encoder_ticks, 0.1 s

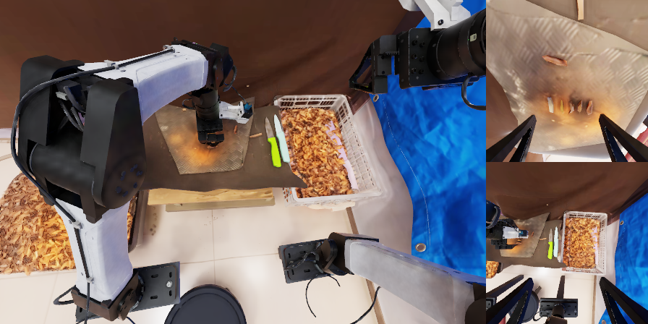R joints -12 76 99 -84 -7 -12, 274 -269 331, 49 2 -87, 3 -100 -1, 95. L joints -29 127 101 -61 0 61, 386 20 48, 5 -3 -100, -100 -1 -5, 93. Camera 60 8 549, 39 -12 -91, -14 -99 7
1911,2915,3171,1092,1971,1911,95,1722,3496,3196,1360,2050,2740,93

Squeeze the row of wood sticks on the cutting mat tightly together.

1911,2915,3171,1092,1971,1911,95,1721,3539,3207,1352,2047,2740,94
